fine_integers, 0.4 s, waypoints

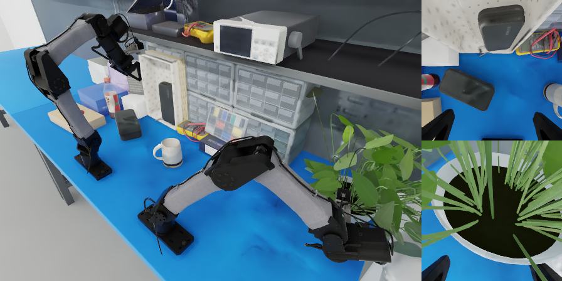R 327 -628 69, 87 13 -47, 23 -96 14, 92. L 281 267 310, 46 -2 -89, -4 -100 1, 92. Camera -250 -639 663, 62 54 -57, 66 -75 0
32717,-62778,6860,26550,4264,16130,9200,28081,26710,31040,30382,-549,7392,9200

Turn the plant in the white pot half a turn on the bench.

31653,-61138,5878,27637,3348,17132,9195,28067,26708,31055,30376,-539,7395,9200
